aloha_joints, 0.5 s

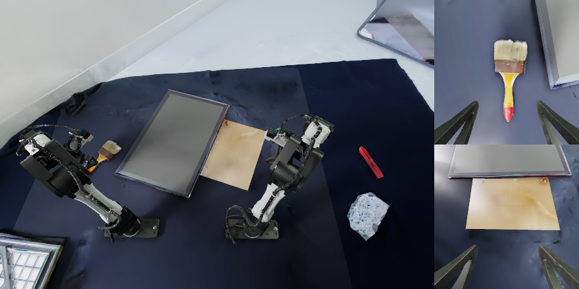R joints -38 105 77 -78 -39 -114, 285 -316 122, 22 63 -74, 94 -33 0, 94. L joints 52 105 73 -54 26 81, 270 456 77, 38 -22 -90, -49 -87 0, 93. Camera -187 -98 956, 52 0 -86, 1 -100 0
[0.910, 1.837, 1.282, -0.948, 0.455, 1.409, 0.99, -0.657, 1.837, 1.352, -1.365, -0.682, -1.989, 0.99]

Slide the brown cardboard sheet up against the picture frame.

[0.909, 1.794, 1.316, -1.015, 0.475, 1.406, 1.00, -0.657, 1.837, 1.352, -1.365, -0.682, -1.989, 1.00]
